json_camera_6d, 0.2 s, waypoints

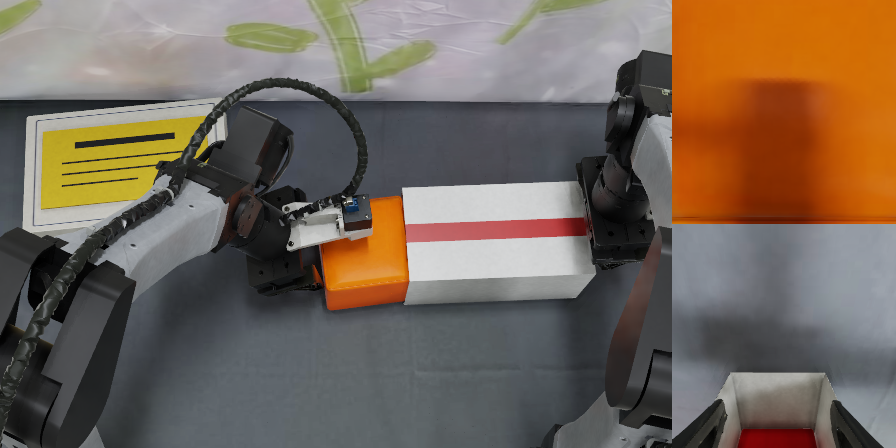R 298 8 951, 8 39 92, 4 92 -39, 74. L -29 38 975, 46 30 83, 13 91 -40, 64. Camera 954, 0 -39 -92
{"right": {"position": [0.298, 0.008, 0.951], "rotation": [0.996, -0.068, -0.059, 0.039, 0.918, -0.395], "gripper": 0.074}, "left": {"position": [-0.029, 0.038, 0.975], "rotation": [0.876, -0.290, -0.385, 0.127, 0.910, -0.395], "gripper": 0.064}}

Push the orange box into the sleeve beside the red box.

{"right": {"position": [0.298, 0.008, 0.951], "rotation": [0.996, -0.068, -0.061, 0.038, 0.918, -0.395], "gripper": 0.075}, "left": {"position": [-0.013, 0.030, 0.980], "rotation": [0.867, -0.273, -0.416, 0.100, 0.915, -0.392], "gripper": 0.064}}
